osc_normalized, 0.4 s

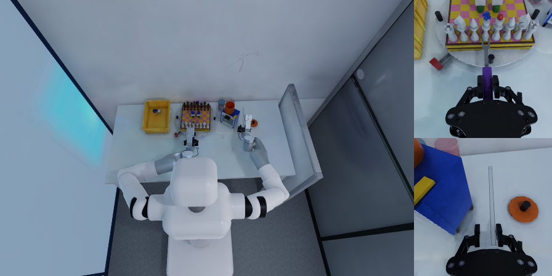R 608 -294 51, 82 -4 -58, -5 -100 0, 26. L 481 52 104, 81 -4 -59, -5 -100 0, 16. Camera -175 -29 1339, 47 -1 -88, 0 -100 1

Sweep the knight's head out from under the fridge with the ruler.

[0.037, -0.061, -0.016, 0.000, 0.003, -0.012, 0.25, 0.000, 0.002, 0.000, 0.000, 0.000, 0.000, 0.99]
